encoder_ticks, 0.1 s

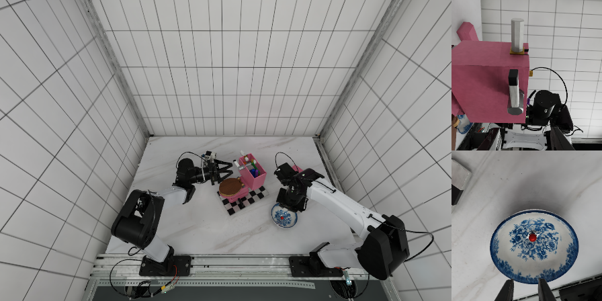R joints 29 78 61 -70 2 54, 203 -198 121, 5 -1 -100, -42 -91 -1, 24. L joints -19 92 40 56 58 -95, 323 44 236, 23 -97 3, 4 4 100, 46. Camera -119 57 882, 64 1 -76, 0 -100 0
2378,2939,2744,1246,2073,2663,24,1835,3091,2498,2680,2703,962,46

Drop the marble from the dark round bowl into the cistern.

2350,2948,2695,1281,2051,2698,25,1835,3091,2498,2680,2703,962,46
